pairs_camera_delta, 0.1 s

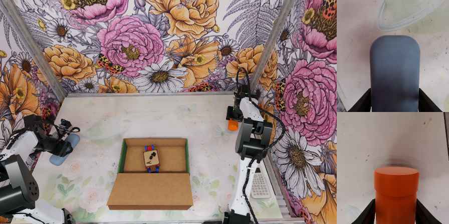R 357 39 1075, 7 38 92, 98 16 -14, 53. L -477 166 906, 12 32 94, 93 31 -22, 60. Camera 897, 0 -63 -77

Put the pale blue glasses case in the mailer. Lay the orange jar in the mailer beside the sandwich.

R: position x=-2 y=-37 z=-42 rotation rx=+5.4 ry=+1.0 rz=-0.8 grip=-11 | L: position x=+27 y=-21 z=-44 rotation rx=-4.0 ry=-1.8 rz=-2.6 grip=-11
